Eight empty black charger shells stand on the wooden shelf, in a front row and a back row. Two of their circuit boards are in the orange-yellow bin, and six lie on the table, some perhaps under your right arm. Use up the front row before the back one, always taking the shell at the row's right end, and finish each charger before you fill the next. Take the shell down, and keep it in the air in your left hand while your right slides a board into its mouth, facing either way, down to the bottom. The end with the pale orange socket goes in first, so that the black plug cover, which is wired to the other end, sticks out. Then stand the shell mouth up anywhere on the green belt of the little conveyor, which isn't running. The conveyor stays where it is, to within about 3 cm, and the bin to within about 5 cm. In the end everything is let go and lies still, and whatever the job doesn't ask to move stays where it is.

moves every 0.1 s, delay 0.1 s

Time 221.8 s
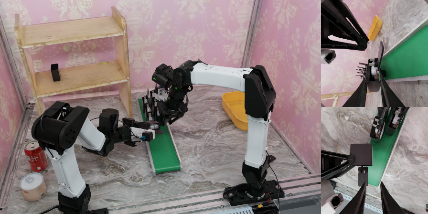C535 R512678470477597512587515548031 L491684475574524562506591459028

R545507492503496497500 L510497503493484485500
R545507492503496497500 L507499504491480483500
R544507492503496498500 L503497508491477481500
R543508492503496498500 L501496509491475480500
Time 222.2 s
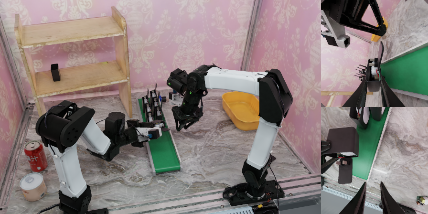C535 R526681467480597512587512549031 L498682474571517569524586454028

R543509491503495497500 L500496510491474480500
R543510491503495497500 L499495511491474480500
R543510490503495497500 L498495512492473480500
R545511490502495496500 L498493513492473480500
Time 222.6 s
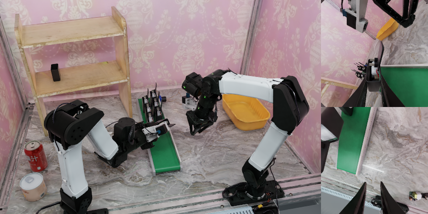C535 R540684465483598513586509550031 L502683474559513579546575453028

R545512489502494496500 L499491514493473479500
R545513488501494496500 L498491515493473479500
R545513486501494495500 L497495516493473479500
R544513486500493495500 L496499516492473480500
